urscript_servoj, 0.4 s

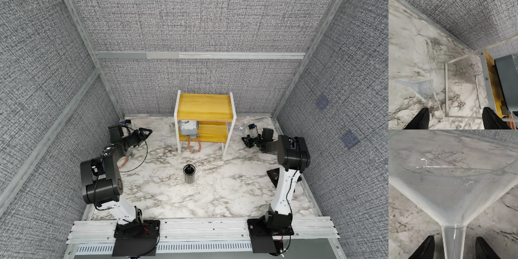R joints -10 127 65 24 -29 -20, 526 -309 19, 75 37 -54, 43 -90 -1, 45. L joints 17 97 56 4 50 -29, 439 303 169, 71 -59 -38, -8 -61 79, 59. Camera -135 58 882, 65 -2 -76, -1 -100 1
servoj([-0.1694, 2.2224, 1.1366, 0.4112, -0.5145, -0.3516]) # right
rq_move(132) # right
servoj([0.2949, 1.6889, 0.9710, 0.0721, 0.8729, -0.4991]) # left
rq_move(92) # left

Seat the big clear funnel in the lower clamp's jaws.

rq_move(130) # right
servoj([0.4075, 1.5770, 0.8531, -0.0370, 0.7974, -0.1583]) # left
rq_move(63) # left
